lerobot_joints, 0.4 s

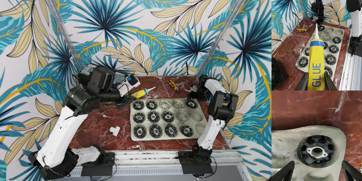R joints -15 119 96 -66 0 -15, 390 -407 65, 1 0 -100, 0 -100 0, 91. L joints -36 69 103 -71 22 21, 195 86 415, 37 -74 -56, -91 -41 -7, 28. Camera -123 87 862, 62 -2 -79, -2 -100 2
{"right_j1.pos": -14.9, "right_j2.pos": 118.9, "right_j3.pos": 96.4, "right_j4.pos": -65.9, "right_j5.pos": -0.3, "right_j6.pos": -14.7, "right_grip.pos": 99, "left_j1.pos": -36.0, "left_j2.pos": 69.3, "left_j3.pos": 103.3, "left_j4.pos": -70.6, "left_j5.pos": 22.1, "left_j6.pos": 21.2, "left_grip.pos": 30}

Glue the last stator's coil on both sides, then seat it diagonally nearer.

{"right_j1.pos": -15.1, "right_j2.pos": 120.8, "right_j3.pos": 96.0, "right_j4.pos": -64.5, "right_j5.pos": -0.1, "right_j6.pos": -15.8, "right_grip.pos": 100, "left_j1.pos": -36.0, "left_j2.pos": 69.3, "left_j3.pos": 103.3, "left_j4.pos": -70.6, "left_j5.pos": 22.1, "left_j6.pos": 21.2, "left_grip.pos": 27}
